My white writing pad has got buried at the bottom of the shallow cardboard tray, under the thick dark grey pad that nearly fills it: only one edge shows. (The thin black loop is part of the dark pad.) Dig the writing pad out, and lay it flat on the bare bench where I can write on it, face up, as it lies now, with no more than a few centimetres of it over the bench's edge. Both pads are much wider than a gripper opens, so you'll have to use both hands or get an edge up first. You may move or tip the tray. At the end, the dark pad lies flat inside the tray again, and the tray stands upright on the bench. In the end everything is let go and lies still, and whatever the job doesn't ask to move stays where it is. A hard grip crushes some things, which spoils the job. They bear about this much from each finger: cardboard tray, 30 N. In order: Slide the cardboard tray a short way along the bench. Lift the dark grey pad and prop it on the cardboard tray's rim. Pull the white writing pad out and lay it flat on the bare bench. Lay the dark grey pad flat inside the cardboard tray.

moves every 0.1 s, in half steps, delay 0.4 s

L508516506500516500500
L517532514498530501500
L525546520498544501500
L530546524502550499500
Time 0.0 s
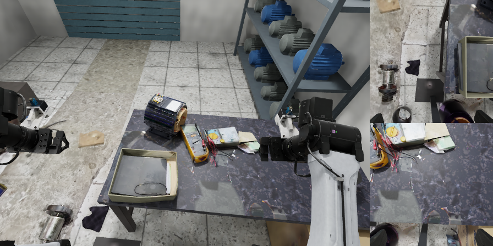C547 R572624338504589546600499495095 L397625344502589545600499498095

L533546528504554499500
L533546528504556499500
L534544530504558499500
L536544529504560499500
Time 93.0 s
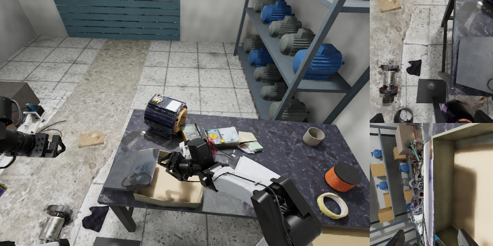C547 R480666350418548531547587489058 L392630344502589545600499497094

hold
hold
hold
hold
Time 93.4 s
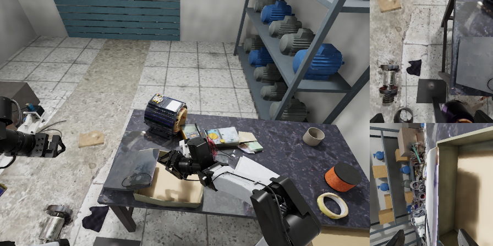C547 R480665351418548532547588490058 L392630344502589545600499497094

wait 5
R484512503
R466522504
R452528506
R446522508
R461506510506502505500
R467498514507504504500
R469496514506504505500
R466500512506504505500
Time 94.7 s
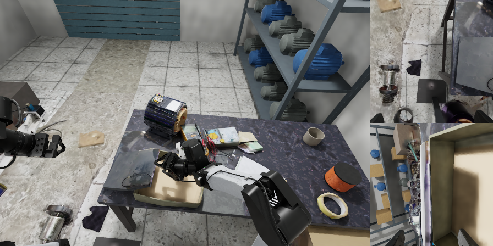C547 R474672351419551529549586488058 L392630344502589545600499497094

R469502509504502505500
R475502506503502503489
R477498507505502503489
R477496507506502505494
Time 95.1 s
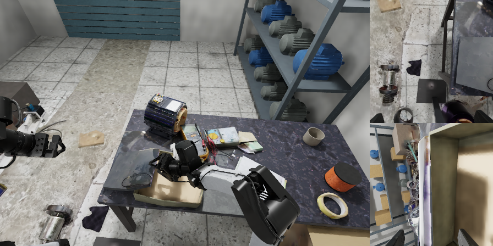C547 R469674353419550530549586489058 L392630344502589545600499497094

R477498507506502505500
R483498505
R487496504503502503476
R490492503502502501476
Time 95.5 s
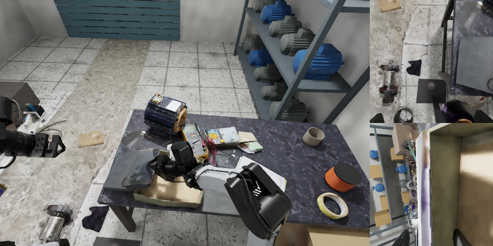C547 R467675353419550530549586489047 L392630344502589545600499497094

R492492502502500501464
R496498499502500499476
R499506496499502498487
R499506496499502498487
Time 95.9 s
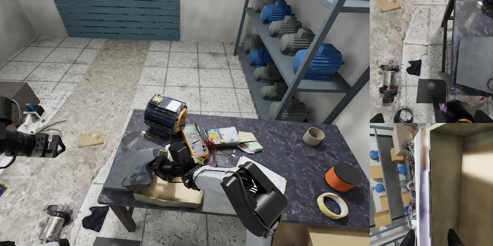C547 R465675354419549531548587489024 L392630344502589545600499497094

R499506498499502498487
R501506498
R501506498
R501506498
R501504498
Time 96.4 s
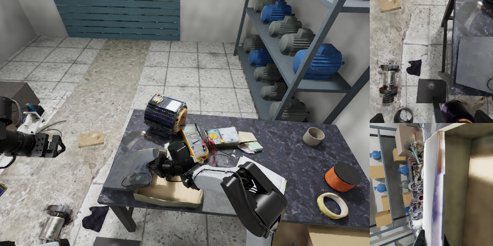C547 R464674354418548532548587490014 L392630344502589545600499497094

R501506498
R503504497
R503506497
R503506497
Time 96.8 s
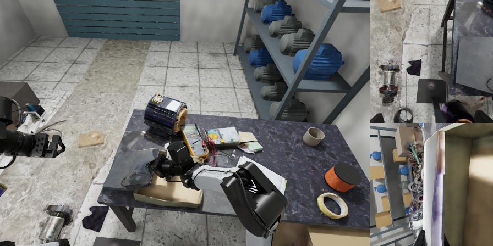C547 R464674354419548532548587490014 L392630344502589545600499497094

R503504497
R501504498
R501504498
R501504498
R502504499
R501504498
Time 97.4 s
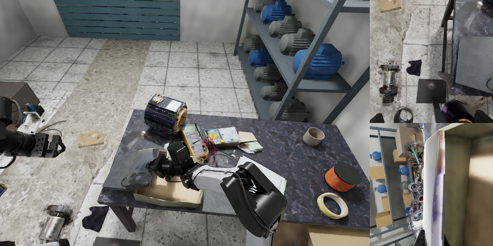C547 R464674354419548532548587490014 L392630344502589545600499497094

R501504498
R502504499
R502504499
R502504499
R502504499
R502504499
R502504499
R502504499
R502504499
R501504498
R501476498500500500490
R502450499501500502490
R502422499501500504490
R502398499502500508490
R504362501504500513490
R503328503508500521490
R497338509513500523490
R488354516517498528490
R497344518520498532490
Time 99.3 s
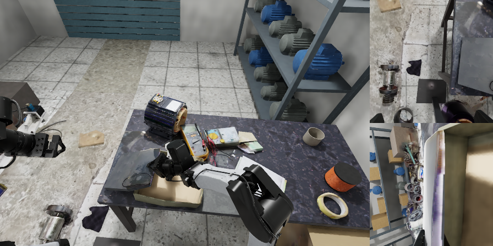C547 R467671352422555532553583486014 L392630344502589545600499497094

R511328516520498532490
R507326517523498535490
R492330521528496538490
R479354519528494538490
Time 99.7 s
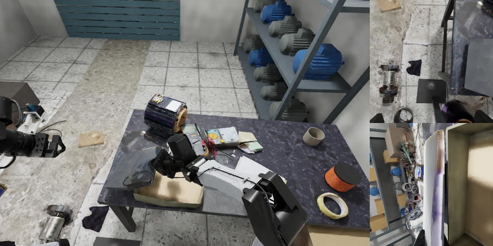C547 R469665350425558530556581483014 L392630344502589545600499497094

R505374511522492533490
R535374504522492533490
R544372501522492533490
R556378498524490532490
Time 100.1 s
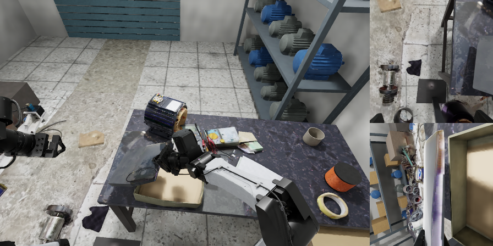C547 R473657351425558533555582482014 L392630344502589545600499497094

R554390492524488530490
R559404487523486529490
R562410486523486527490
R562408486525484528490
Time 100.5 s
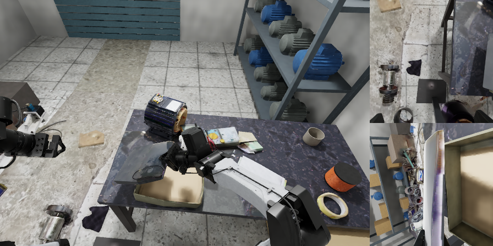C547 R482653351425556535553582480014 L392630344502589545600499497094

R558408485525482528490
R550418485524482526490
R537428485526482524490
R525436484526480524490
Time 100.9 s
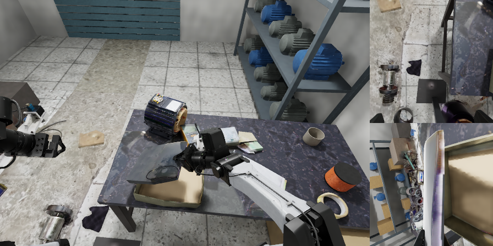C547 R496653349425556535552583478014 L392630344502589545600499497094

R509434487526482524490
R494434493526482524490
R483434499528484523490
R482436503528484523490
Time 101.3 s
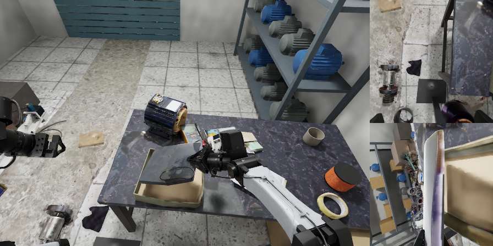C547 R507654347424555535551583478014 L392630344502589545600499497094

R483436507528486523490
R483432513530488524490
R482432516530488524490
R482432518530488524490
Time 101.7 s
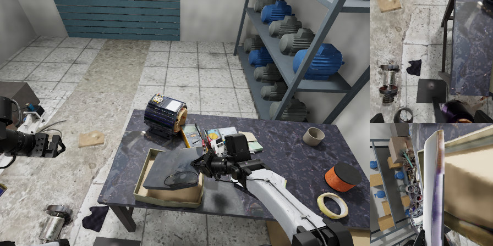C547 R509658345424556532552583478014 L392630344502589545600499497094

R481430520530488524490
R481424520530488524490
R481424520528488525490
R481422520528488525490
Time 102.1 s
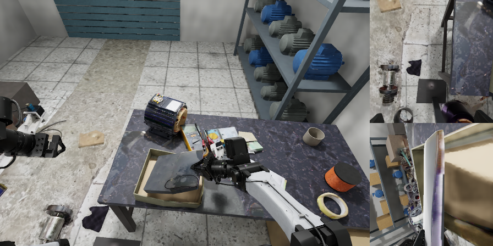C547 R509660344424557532552582478014 L392630344502589545600499497094

R480424518528490525490
R480424518528490523490
R480424518526490524490
R482424516526490524490
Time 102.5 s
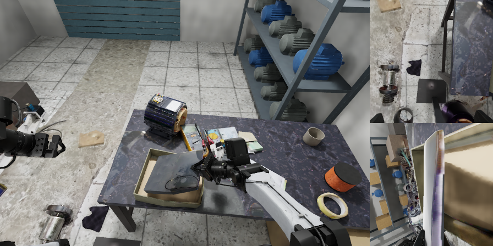C547 R509660344424556532552583479014 L392630344502589545600499497094

R481430514523490520490
R483438511520490517490
R486452508516492512490
R492468509512496507490
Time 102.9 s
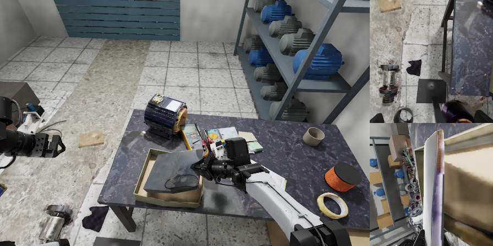C547 R509659345422553533550585482014 L392630344502589545600499497094

R497484505507498504490
R499496504
hold
R502504501
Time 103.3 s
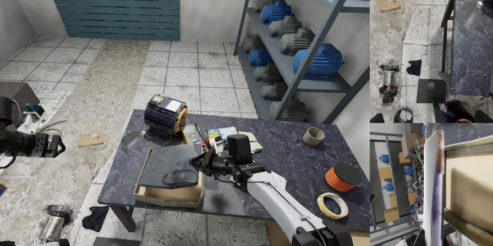C547 R507652346417545534544589490014 L392630344502589545600499497094

R502506501
R502506501
R502506501
R502506501
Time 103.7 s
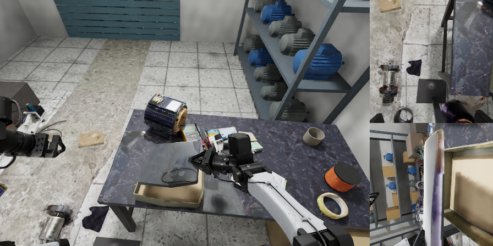C547 R507650347416543534543590492014 L392630344502589545600499497094

R500506500
R500506500
R500506500
R500506500
R500506500
R500504500
R500522500
R500540500499500496490
R500556500
R499570498496500495490
R498572499
R494568500
R490564501
R487560500
R488544502
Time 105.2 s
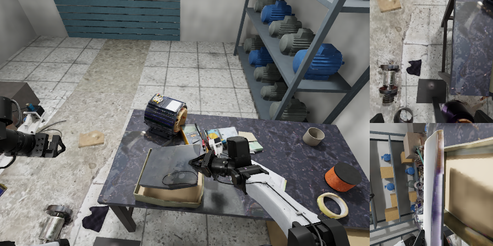C547 R507659347417545534544589489014 L392630344502589545600499497094

R486534502
R484528503
R484530501
R487528498
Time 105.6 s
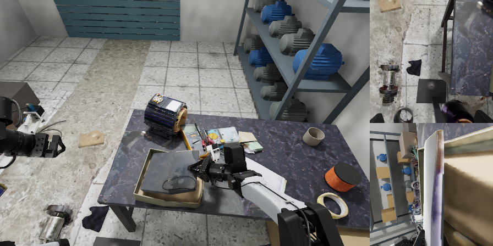C547 R506667347418546533545589489014 L392630344502589545600499497094

R488526495
R486522496
R484524496
R484528496
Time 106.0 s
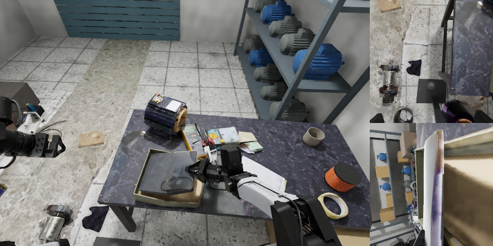C547 R504670348417545534545589492014 L392630344502589545600499497094

R488526495
R494522493
R498518494
R498516494
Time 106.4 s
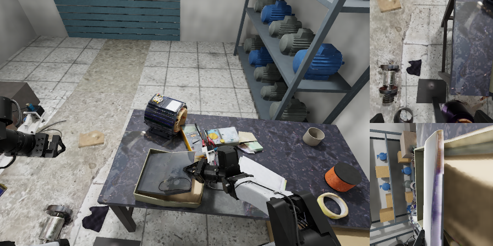C547 R501671348417544534545589493014 L392630344502589545600499497094

R500516492
R500518492
R500516492
R499510496
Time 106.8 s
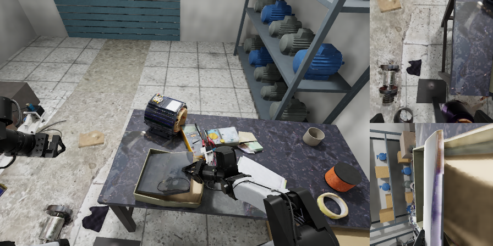C547 R501672348417544534544589493014 L392630344502589545600499497094

R499504498
R499504498
R501504498
R502504499
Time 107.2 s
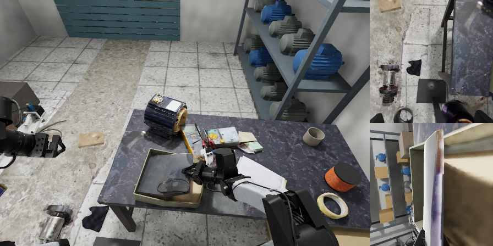C547 R501673348417545534545589491014 L392630344502589545600499497094

hold
hold
hold
hold
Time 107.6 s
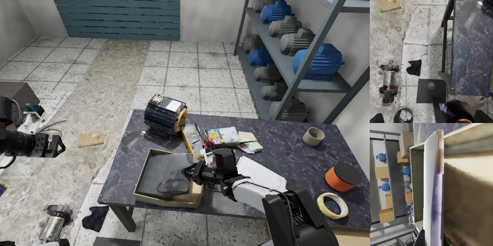C547 R501673347417544534544589492014 L392630344502589545600499497094

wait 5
R499500498498500492514
R499500498494500487511
R501502498492500481529
R501500498492500481519
R507516496494500481514
R513534494494502481500
R513546494491500469511
R511554495488498460510
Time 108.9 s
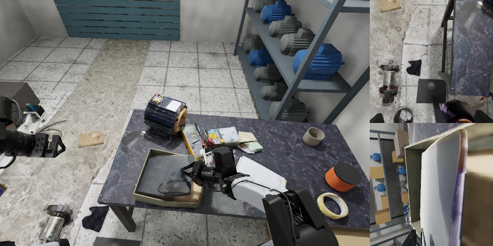C547 R500674348420550533550586490043 L392630344502589545600499497094

R509550495484494453513
R509544495481492449508
R517540493476492449511
R523540487473494445507
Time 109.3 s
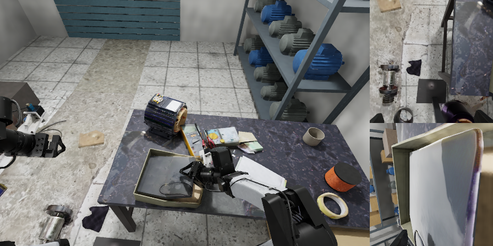C547 R501680347426560531560579488056 L392630344502589545600499497094

R532540480474496447509
R536536475476496449506
R536524475480498460500
R530510476485500469500
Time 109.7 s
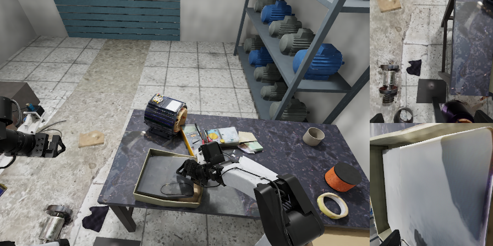C547 R501684349440577523576564487070 L392630344502589545600499497094

R524478476487502470500
R518450478488502466500
R512414478492504465510
R513392473496506466510
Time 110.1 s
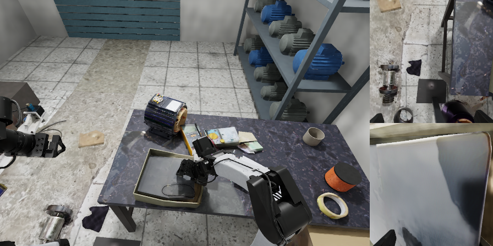C547 R504688348455588516587548485076 L392630344502589545600499497094

R528378460498510471510
R544362453501514477505
R560356449504516478507
R566356447504516480505
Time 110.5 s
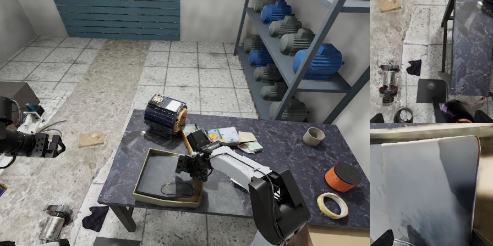C547 R502677349466593516592536487086 L392630344502589545600499497094

R554410450499512482500
R548460457492510481500
R539500461487510483500
R531508470487508485500
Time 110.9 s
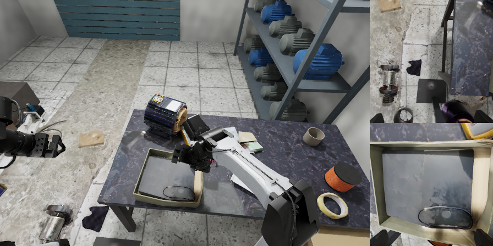C547 R503654347470592525593534488094 L392630344502589545600499497094

R524504476490508488500
R521502481493508490500
R518500484496506493500
R514496490496504495500
